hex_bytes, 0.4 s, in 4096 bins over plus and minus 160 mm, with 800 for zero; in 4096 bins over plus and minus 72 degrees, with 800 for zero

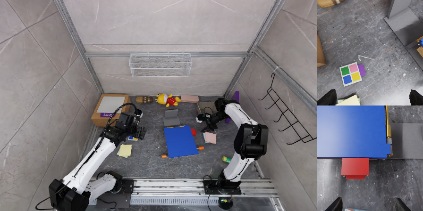R 278 746 447, -62 79 -5, -13 -4 99, 65. L -125 681 399, 26 77 58, 91 0 -42, 93. Camera 892, 0 76 65, 100 0 0

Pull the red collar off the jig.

7FA7FC7FC7FA8017FF4EA800800800800800800000
